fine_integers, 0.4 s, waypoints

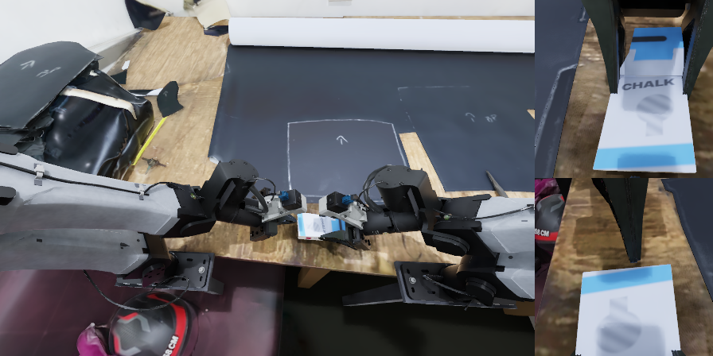R 101 -47 46, 5 81 -58, 100 -7 -2, 47. L 109 27 55, 7 -81 -58, -100 -6 -4, 0. Camera -71 48 532, 52 7 -85, 5 -100 -5
10107,-4683,4554,-17192,-15870,-8690,4746,10927,2745,5460,16960,-16337,9187,0

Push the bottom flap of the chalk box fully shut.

10106,-4683,4554,-17192,-15870,-8689,4207,10418,2679,5180,16893,-16476,8979,52
